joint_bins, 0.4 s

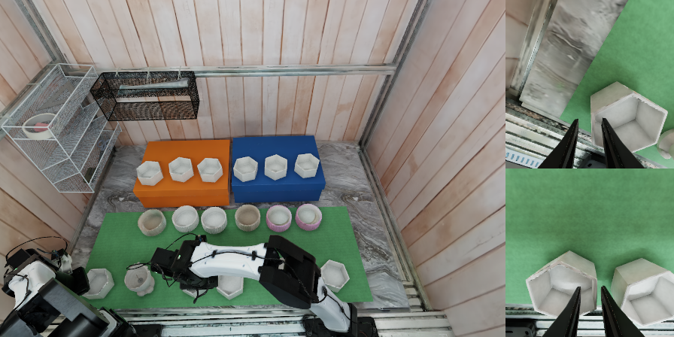R joints 74 123 96 -60 10 71, 144 90 43, 17 0 -99, 3 -100 0, 29. L joints 55 68 36 -49 5 23, 124 459 41, 14 7 -99, 51 -86 1, 29. Camera -120 -64 885, 64 -1 -77, -3 -100 -1

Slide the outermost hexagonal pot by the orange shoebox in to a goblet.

128 126 125 131 128 127 69 128 127 128 128 127 128 69
